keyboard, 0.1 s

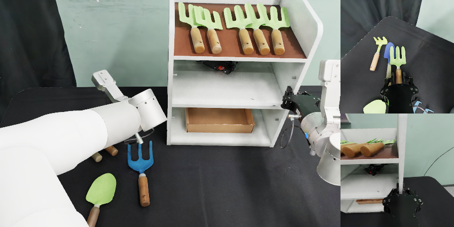R 324 502 567, 1 21 98, 100 0 -1, 11. L -173 679 554, -54 77 34, 69 17 71, 34. Camera 719, 2 72 69, 100 -3 0

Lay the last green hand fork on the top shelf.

R> x11 L> f3 s1
